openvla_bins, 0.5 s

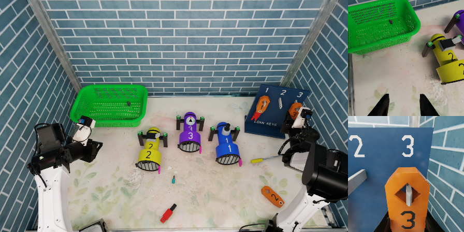R 533 -6 913, 22 -77 60, 97 16 -15, 40. L -297 103 764, 24 -12 96, 95 25 -20, 40. Camera 886, 0 -63 -78

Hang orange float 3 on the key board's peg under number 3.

130 121 134 128 128 128 1 128 128 128 128 128 128 109
